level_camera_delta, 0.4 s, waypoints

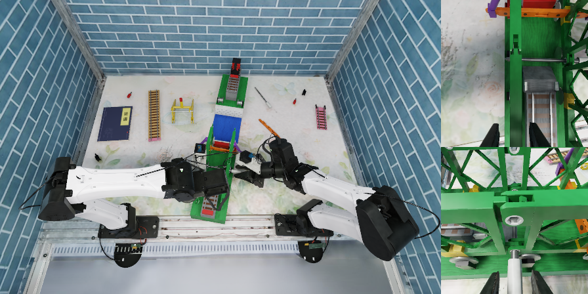R 84 791 347, -84 52 17, 20 1 98, 31. L -52 724 289, 8 86 51, 99 0 -17, 30. Camera 890, 2 87 49, 100 -2 0

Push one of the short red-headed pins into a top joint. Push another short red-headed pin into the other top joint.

R533485490495502498505 L489462483497500503507
